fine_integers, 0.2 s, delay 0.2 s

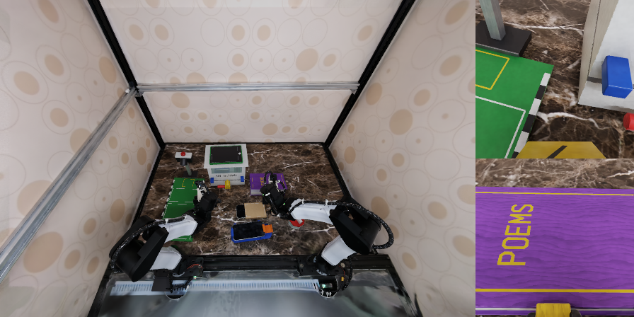R 332 -115 72, 78 -1 -62, 0 -100 1, 20. L 313 220 78, 86 14 -50, 20 -98 7, 48. Camera -130 60 887, 64 -1 -76, -1 -100 0
33196,-11462,7161,28160,50,13644,2009,31309,21967,7823,-26649,-3330,-15553,4796

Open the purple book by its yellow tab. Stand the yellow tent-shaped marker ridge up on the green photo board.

35266,-11743,11782,29498,109,10013,1758,34860,27251,9068,-25690,-6070,-16210,4528
